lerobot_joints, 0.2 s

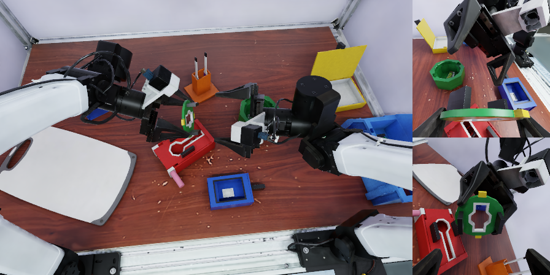R joints 23 80 28 37 -50 -58, 272 -47 175, 27 95 -17, 70 -7 71, 95. L joints -20 101 67 -31 70 59, 285 28 166, -20 -93 -31, -98 18 9, 82. Camera 10 11 617, 44 -5 -90, -9 -100 0
{"right_j1.pos": 22.5, "right_j2.pos": 79.8, "right_j3.pos": 28.4, "right_j4.pos": 36.5, "right_j5.pos": -50.2, "right_j6.pos": -58.0, "right_grip.pos": 99, "left_j1.pos": -20.4, "left_j2.pos": 100.9, "left_j3.pos": 67.3, "left_j4.pos": -31.5, "left_j5.pos": 70.3, "left_j6.pos": 58.6, "left_grip.pos": 86}

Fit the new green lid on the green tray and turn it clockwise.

{"right_j1.pos": 22.5, "right_j2.pos": 79.8, "right_j3.pos": 28.4, "right_j4.pos": 36.5, "right_j5.pos": -50.2, "right_j6.pos": -58.0, "right_grip.pos": 100, "left_j1.pos": -20.4, "left_j2.pos": 100.9, "left_j3.pos": 67.4, "left_j4.pos": -31.5, "left_j5.pos": 70.3, "left_j6.pos": 58.7, "left_grip.pos": 76}
